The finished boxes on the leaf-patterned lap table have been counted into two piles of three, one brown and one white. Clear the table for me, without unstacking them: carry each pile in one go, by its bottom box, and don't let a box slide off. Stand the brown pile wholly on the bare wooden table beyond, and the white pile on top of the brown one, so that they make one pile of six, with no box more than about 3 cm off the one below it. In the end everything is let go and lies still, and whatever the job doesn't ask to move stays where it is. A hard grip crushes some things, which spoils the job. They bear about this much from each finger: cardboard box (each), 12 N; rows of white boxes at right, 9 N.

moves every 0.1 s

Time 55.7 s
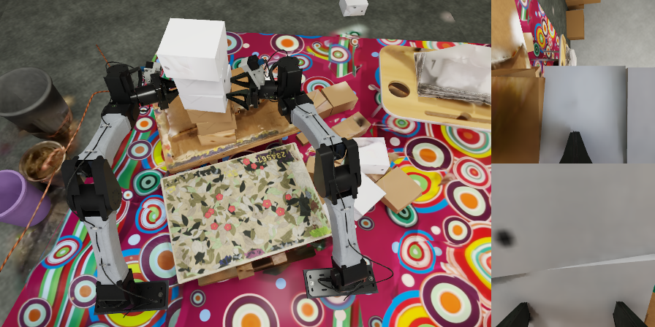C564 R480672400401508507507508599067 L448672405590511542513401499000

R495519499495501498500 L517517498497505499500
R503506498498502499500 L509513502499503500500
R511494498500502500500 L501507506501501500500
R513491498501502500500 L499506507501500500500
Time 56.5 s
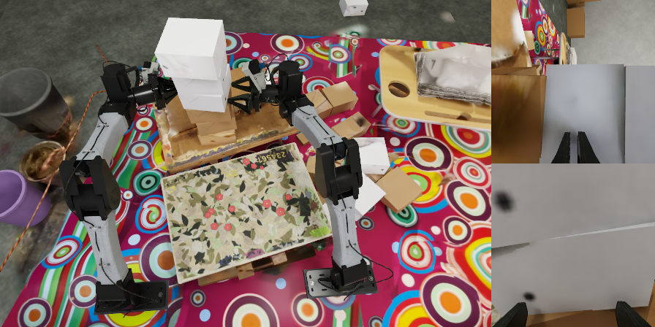C564 R482676398401509506507512599073 L445672405591512540513401500015

R538468481505501500509 L478484488503500501537
R540465474505501501506 L476478482503500501524
R531469478505500501500 L484477484504500500511
R528472479504500501506 L487475485506501500524
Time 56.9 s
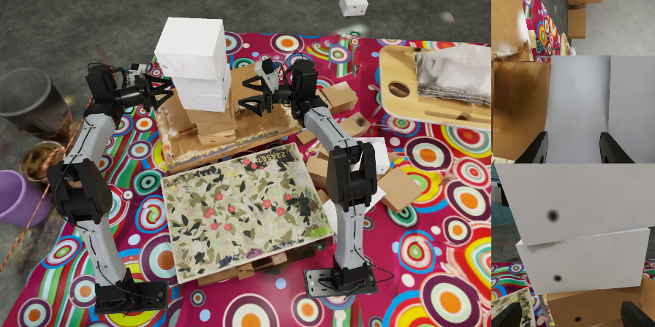C564 R490670393401509506507511599082 L437668400590512541512401502051

R525477479503500500506 L490482485504501500524
R526481479 L491486486503501501511
R526479481504501500500 L490487488
R521480485504501501500 L493488492504500501500
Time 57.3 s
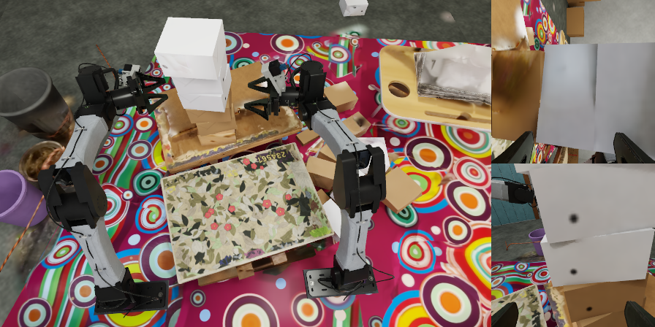C564 R495667388400509504505512599086 L434666396591511540512401502068

R519482486504501501506 L495488493504500501523
R517485487503502500506 L496490493503500501523
R518485488503502500500 L496491493503500501511
R518483488504502500500 L495490494503500501500
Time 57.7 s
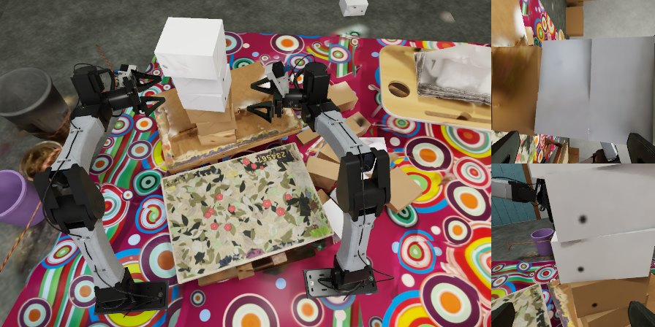C564 R497666386400509504505511599091 L432664394591511540512401501091

R518483488504502500500 L496490494
R518485488503502500500 L496490494
R517486489503502500500 L497490495503499501500
R515488491503502500500 L498491496503499501500
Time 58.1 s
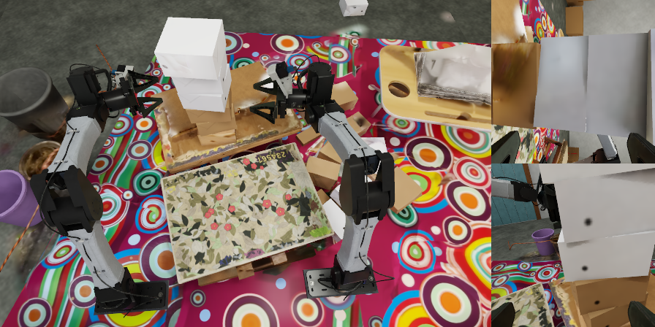C564 R498665384400508504505511599091 L431663393591511540512401501091

R513489492503502500500 L499493498
R512489493 L500494499
R512489494502502501500 L500494500
R512488494503502501500 L500494500
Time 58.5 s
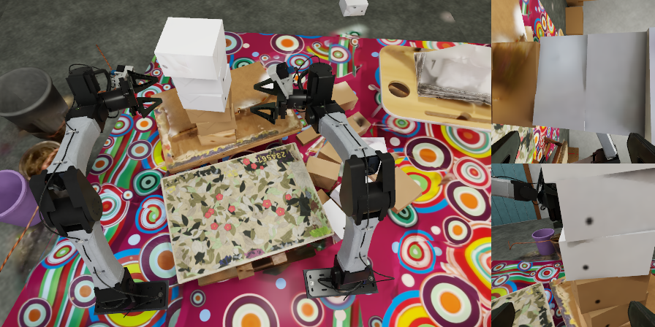C564 R499665384400508504505511599091 L431663393591511540512401501091

R512488494 L500494500
R510488496 L500495500
R505491497 L500497501
R501498498
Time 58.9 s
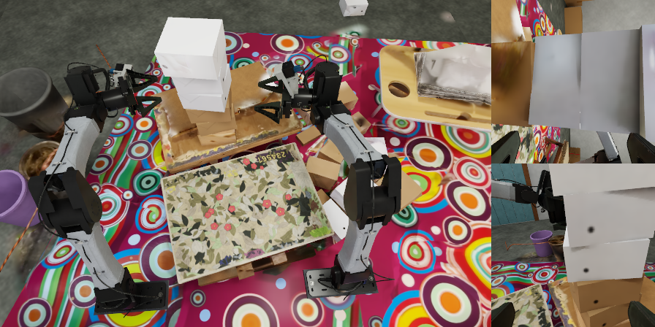C564 R502661382400507506507507600091 L431661392591511540512401499091

R500503500
R500504501
R500502501
R500502501
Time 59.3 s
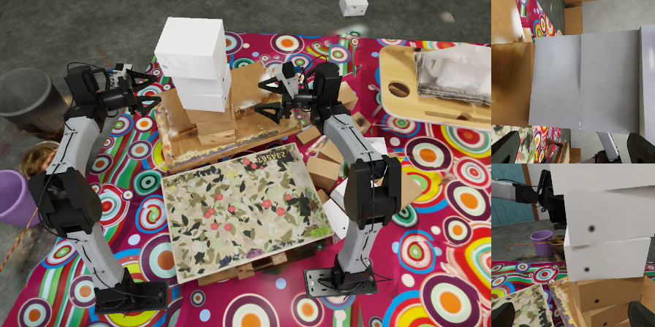C564 R502662382400507506507508599091 L431661392591511541512401499091

R500502501
R500502501
R500502501
R500502501
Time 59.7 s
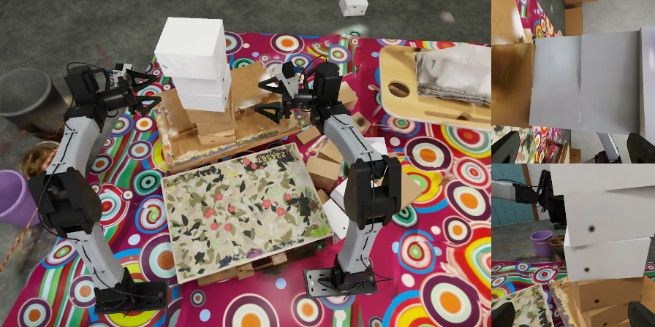C564 R502662382400507506507508599091 L431661393591511541513401499091

R500502501
R500502501
hold
hold
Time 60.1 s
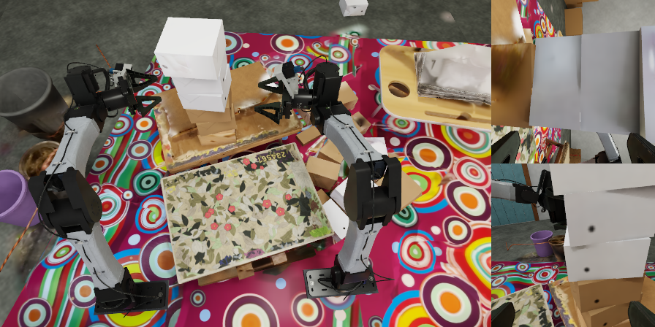C564 R502662382400507506507508599091 L431661393591511541513401499091

hold
hold
hold
hold
